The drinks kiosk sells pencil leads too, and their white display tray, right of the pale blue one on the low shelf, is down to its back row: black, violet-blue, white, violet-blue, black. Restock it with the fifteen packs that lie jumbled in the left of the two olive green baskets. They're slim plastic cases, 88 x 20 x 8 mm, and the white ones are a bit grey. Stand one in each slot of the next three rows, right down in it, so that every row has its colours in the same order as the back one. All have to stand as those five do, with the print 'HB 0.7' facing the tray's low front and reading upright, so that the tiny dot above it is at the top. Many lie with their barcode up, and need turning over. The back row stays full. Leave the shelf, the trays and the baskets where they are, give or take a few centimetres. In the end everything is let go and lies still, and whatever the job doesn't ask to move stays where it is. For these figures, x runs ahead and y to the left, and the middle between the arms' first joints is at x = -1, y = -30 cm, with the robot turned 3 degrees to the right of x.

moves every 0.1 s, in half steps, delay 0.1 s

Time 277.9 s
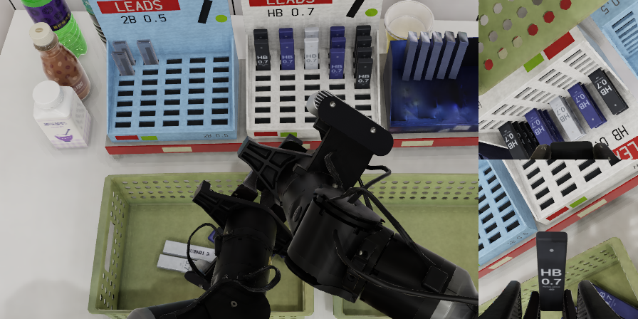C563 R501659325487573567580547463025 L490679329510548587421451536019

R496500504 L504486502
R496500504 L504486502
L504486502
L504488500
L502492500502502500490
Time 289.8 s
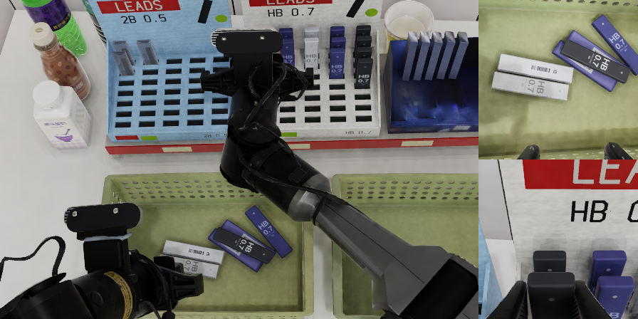C563 R491680380504541591600499495019 L463677300521588543598479495030

R498510500
R498512500
R498512500
R498512500
R498512500
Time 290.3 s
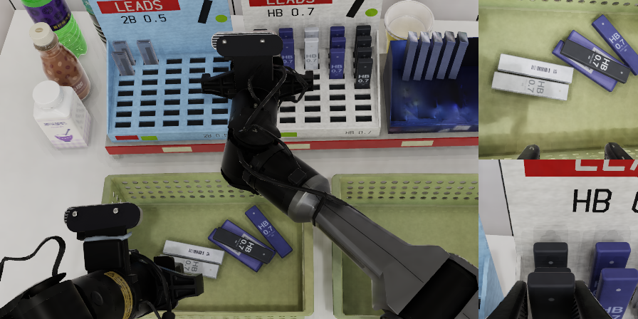C563 R491682380504541591600499496019 L463677300521588543598479495030

R498512500
R500510500
R498506500
R498506500
hold
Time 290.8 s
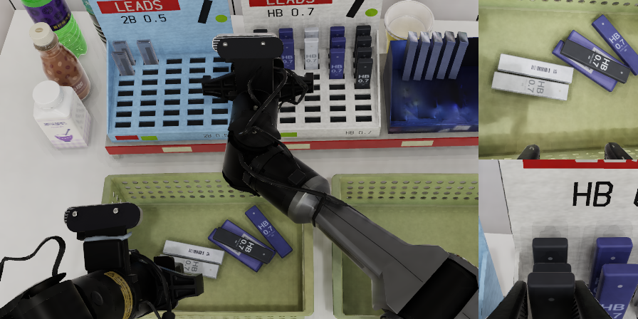C563 R491683380504541591600500496019 L463677300521588543598479495030

hold
hold
R498508500
R500514500
R500514500
